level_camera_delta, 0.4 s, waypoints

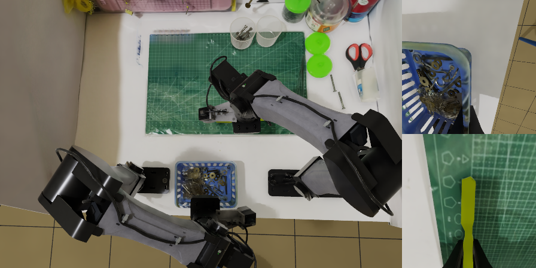R 61 818 178, 0 100 2, -4 -2 100, 13. L -39 805 -46, -2 95 32, -1 31 -95, 3. Camera 844, -6 98 17, 100 6 0

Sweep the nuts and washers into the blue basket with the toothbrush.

R500500500500500500487 L505502500498501497497
